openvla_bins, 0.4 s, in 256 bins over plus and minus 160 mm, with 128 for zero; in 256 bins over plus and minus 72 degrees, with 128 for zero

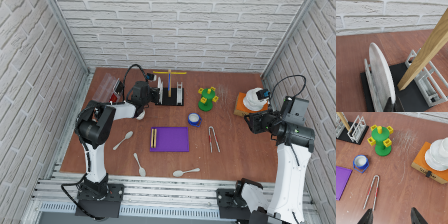R 327 18 748, -18 -20 96, 97 -21 13, 45. L -55 -120 1045, 46 -43 78, 89 24 -39, 4. Camera 932, -1 -54 -84

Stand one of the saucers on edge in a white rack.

128 128 128 128 128 128 122 129 129 128 128 128 128 0
